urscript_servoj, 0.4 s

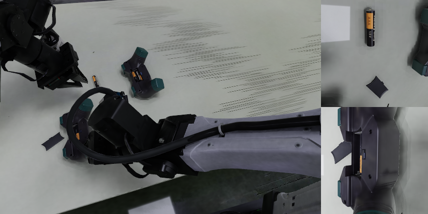R joints 53 97 49 -3 0 57, 246 23 60, 37 51 -77, 6 -84 -54, 37. L joints -25 126 104 -50 27 -38, 416 34 87, 6 -52 -85, 15 -84 53, 12. Camera 56 -9 562, 46 -24 -86, -25 -96 14
servoj([0.9305, 1.6848, 0.8532, -0.0599, 0.0004, 0.9884]) # right
rq_move(151) # right
servoj([-0.4291, 2.2027, 1.8070, -0.8721, 0.4761, -0.6689]) # left
rq_move(221) # left

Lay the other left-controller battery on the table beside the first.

rq_move(170) # right
servoj([-0.3961, 1.8981, 1.3537, -0.6526, 0.6073, -0.6039]) # left
rq_move(224) # left
